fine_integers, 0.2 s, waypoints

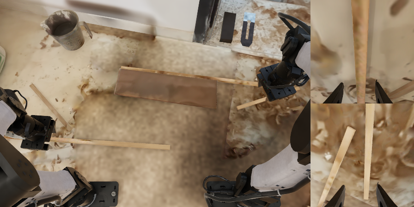R 306 -338 45, 6 -3 -100, -96 -29 -5, 46. L 165 364 8, 0 0 -100, 100 -8 0, 47. Camera -9 -11 704, 39 4 -92, 0 -100 -5
30571,-33763,4454,-25102,18620,-1047,4558,16516,36400,797,-23020,-21327,19,4691

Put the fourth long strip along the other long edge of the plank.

30370,-34715,3781,-25189,18394,-1139,4630,16503,36389,768,-23015,-21331,42,4608
